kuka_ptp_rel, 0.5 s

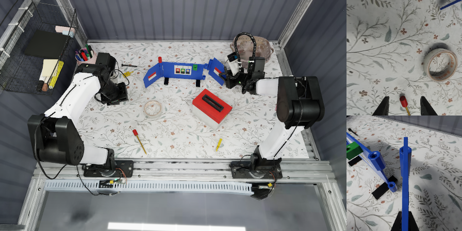R joints 2 102 49 15 -35 -16, 433 -193 87, 63 60 -49, 63 -76 -14, 4. L joints -6 76 61 -62 8 -20, 259 254 126, 20 -15 -97, 21 -96 20, 35. Camera -196 23 840, 47 2 -88, 1 -100 -1

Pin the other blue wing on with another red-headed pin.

R: PTP_REL {A1 -0.01, A2 0.04, A3 -0.01, A4 0.06, A5 -0.10, A6 -0.07}
R: GRIP(0.0)
L: PTP_REL {A1 -4.35, A2 10.37, A3 -4.64, A4 -3.01, A5 4.52, A6 -13.25}
L: GRIP(35.9)
